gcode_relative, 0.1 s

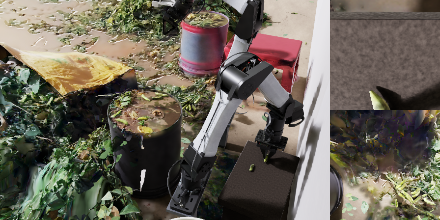R 273 -274 504, 47 0 -88, 0 -100 0, 95. L -204 -34 176, 1 1 -100, -99 10 -1, 10. Camera -196 923 1048, 30 -74 -60, -93 -38 0

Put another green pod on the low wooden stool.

T1 G91 G1 X0.0 Y0.0 Z0.0 A0.0 B0.0 C0.0 S94.6
T2 G91 G1 X0.0 Y0.0 Z0.0 A0.1 B0.2 C0.0 S25.4
